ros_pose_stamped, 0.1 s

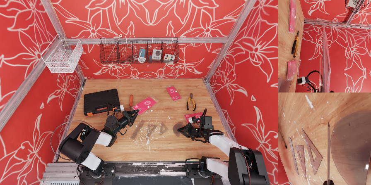R 226 -207 43, 40 67 -63, -34 -53 -78, 1. L 299 75 161, 64 -76 1, 7 6 100, 9. Camera -133 58 875, 64 0 -77, 0 -100 -1
right_pose: {position: {x: 0.2265, y: -0.2072, z: 0.0431}, orientation: {x: -0.867, y: 0.251, z: -0.111, w: 0.417}}
right_gripper: {position: 0.0010}
left_pose: {position: {x: 0.2993, y: 0.0751, z: 0.1608}, orientation: {x: 0.650, y: 0.272, z: 0.213, w: 0.677}}
left_gripper: {position: 0.0087}

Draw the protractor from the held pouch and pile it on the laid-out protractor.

right_pose: {position: {x: 0.2265, y: -0.2072, z: 0.0428}, orientation: {x: -0.867, y: 0.251, z: -0.110, w: 0.417}}
right_gripper: {position: 0.0000}
left_gripper: {position: 0.0053}
